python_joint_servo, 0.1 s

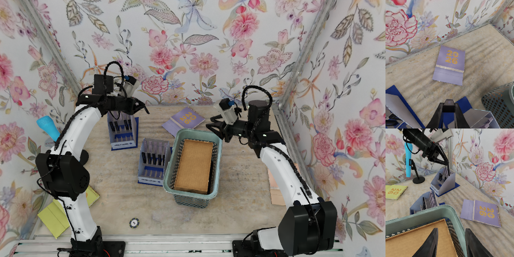R joints 8 80 70 -17 -50 -19, 370 -126 309, 47 83 -29, 86 -50 -2, 34. L joints -5 114 114 -46 32 12, 513 164 267, 55 -58 -60, -59 -78 21, 13. Camera -123 -61 884, 63 0 -78, 0 -100 -1
right.servo_j([0.133, 1.399, 1.228, -0.293, -0.868, -0.339])
right.gripper.move(0.034)
left.servo_j([-0.093, 1.983, 1.998, -0.797, 0.556, 0.215])
left.gripper.move(0.013)

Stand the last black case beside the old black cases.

right.servo_j([0.066, 1.281, 1.179, -0.445, -0.687, -0.311])
left.servo_j([-0.046, 2.133, 2.238, -1.001, 0.170, 0.008])
left.gripper.move(0.008)
